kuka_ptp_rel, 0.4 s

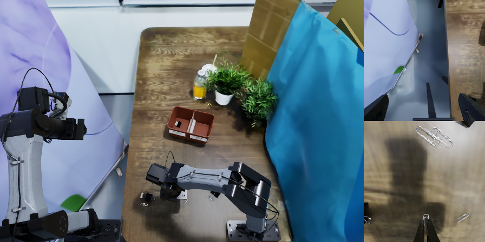R joints 68 107 68 -48 -2 69, 125 5 32, -1 5 -100, -2 -100 -5, 5. L joints 12 77 97 -84 5 11, 274 352 312, 46 0 -89, 0 -100 0, 92. Camera -111 -20 965, 55 -1 -84, 0 -100 1

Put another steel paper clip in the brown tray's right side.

R: PTP_REL {A1 0.03, A2 -0.01, A3 0.16, A4 -0.12, A5 -0.01, A6 0.03}
R: GRIP(0.0)
L: GRIP(92.2)
